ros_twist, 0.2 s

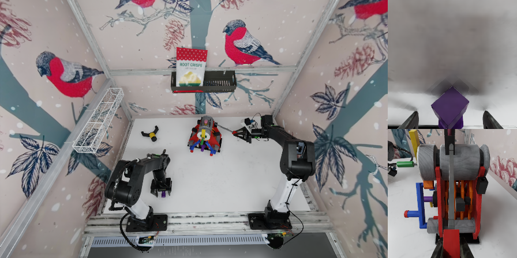R 436 -190 175, 24 93 -29, 97 -26 -1, 14. L 141 243 17, -39 -3 -92, 8 -100 0, 64. Camera -124 54 897, 64 1 -77, -1 -100 -2

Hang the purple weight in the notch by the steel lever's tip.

right_twist: {linear: {x: 0.000, y: 0.000, z: 0.000}, angular: {x: 0.00, y: 0.00, z: 0.00}}
right_gripper: {position: 0.001}
left_twist: {linear: {x: 0.000, y: 0.000, z: 0.000}, angular: {x: -0.01, y: 0.01, z: 0.00}}
left_gripper: {position: 0.022}
